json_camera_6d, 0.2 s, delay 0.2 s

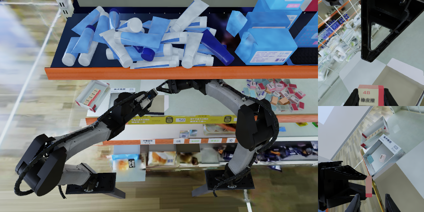R 5 -81 823, -93 16 34, 29 -26 92, 35. L -44 -44 825, 55 -49 68, 61 79 8, 34. Camera 824, 1 -49 -87
{"right": {"position": [0.005, -0.081, 0.823], "rotation": [-0.240, -0.951, -0.194, 0.292, -0.262, 0.920], "gripper": 0.035}, "left": {"position": [-0.044, -0.044, 0.825], "rotation": [0.573, -0.373, -0.729, 0.609, 0.789, 0.076], "gripper": 0.034}}

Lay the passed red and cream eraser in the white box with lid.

{"right": {"position": [0.001, -0.080, 0.820], "rotation": [-0.248, -0.951, -0.184, 0.270, -0.250, 0.930], "gripper": 0.034}, "left": {"position": [-0.044, -0.048, 0.822], "rotation": [0.565, -0.365, -0.741, 0.620, 0.779, 0.089], "gripper": 0.012}}
